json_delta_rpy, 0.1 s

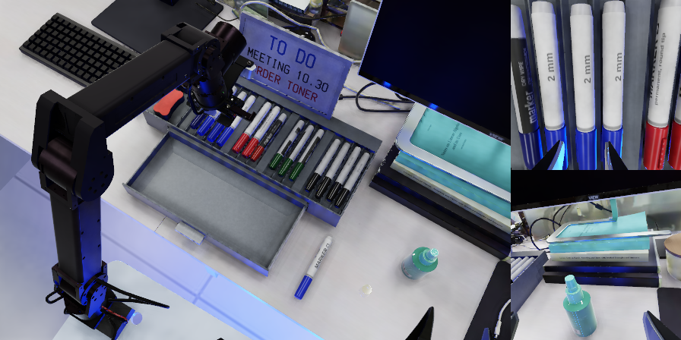R 241 -256 164, 98 19 -8, 18 -97 -17, 88. L 422 274 99, 16 -1 -99, -6 -100 0, 28. Camera 25 -26 867, 38 21 -90, 48 -88 0

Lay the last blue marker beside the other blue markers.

{"left": {"position": {"x": -7.4, "y": -11.2, "z": -0.3}, "rotation": {"roll": 0.0, "pitch": -0.4, "yaw": 0.1}, "grip": 0.33}}
